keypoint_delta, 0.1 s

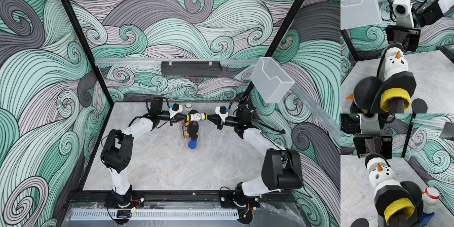R 218 615 509, -93 13 34, 31 -19 93, 0. L 92 616 502, 99 13 2, 0 14 -99, 0. Camera 869, 0 75 66, 100 0 0

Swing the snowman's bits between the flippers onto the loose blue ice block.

R493491505497497489495496489 L503490505501496500502494500
